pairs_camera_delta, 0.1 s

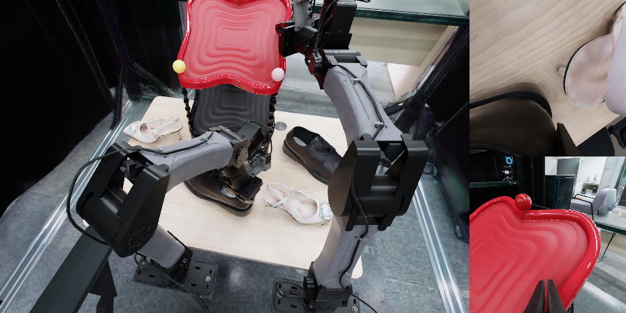R 117 -331 635, -46 -63 63, 89 -39 26, 4. L 39 118 704, 29 62 73, 71 37 -60, 19. Camera 700, 0 -61 -79

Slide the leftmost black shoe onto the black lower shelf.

R: position x=+1 y=+13 z=+23 rotation rx=-4.1 ry=+0.0 rz=+0.0 grip=-1 | L: position x=-16 y=-14 z=-24 rotation rx=+0.6 ry=-1.0 rz=+0.2 grip=-18
